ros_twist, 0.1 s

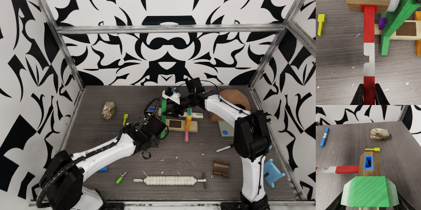R 430 24 172, 9 86 -51, 99 -10 0, 64. L 286 99 132, 54 -6 -84, -8 -100 2, 15. Camera -126 59 882, 63 0 -78, 0 -100 0

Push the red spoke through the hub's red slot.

right_twist: {linear: {x: 0.000, y: 0.000, z: 0.000}, angular: {x: 0.01, y: -0.02, z: 0.02}}
right_gripper: {position: 0.050}
left_twist: {linear: {x: -0.002, y: 0.021, z: 0.008}, angular: {x: 0.03, y: -0.01, z: -0.11}}
left_gripper: {position: 0.000}
